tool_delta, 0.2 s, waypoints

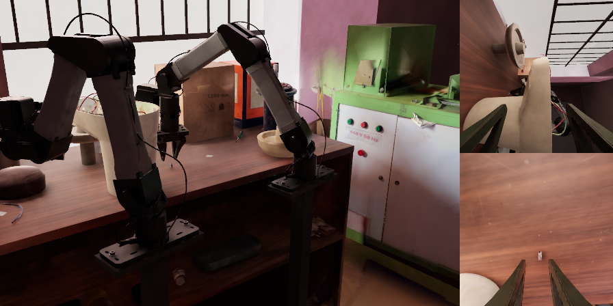R -185 452 1321, -6 99 8, 89 1 46, 36. L -416 291 1090, 16 1 99, 1 -100 1, 91. Camera 488, 0 32 95, 100 0 0

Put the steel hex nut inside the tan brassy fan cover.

R493504514498498502499 L500500500500500500501
